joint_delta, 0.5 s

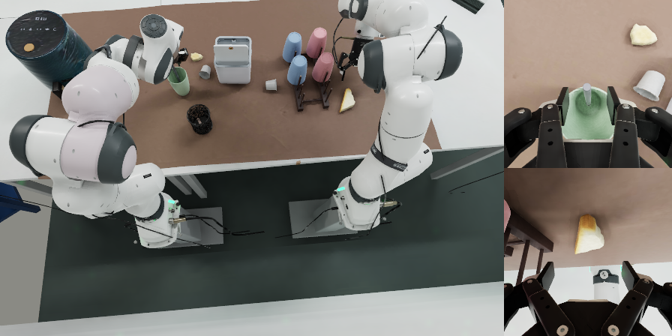R joints 22 23 -31 -109 14 83 -2, 411 -421 78, -69 16 -71, -23 -97 0, 87. L joints 14 -15 -36 -144 6 149 -40, 505 283 139, 33 11 -94, 30 -95 0, 44. Camera -221 28 1098, 29 -2 -96, -8 -100 -1

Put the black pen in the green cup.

R500500500500500500500501 L470449524514448432542501
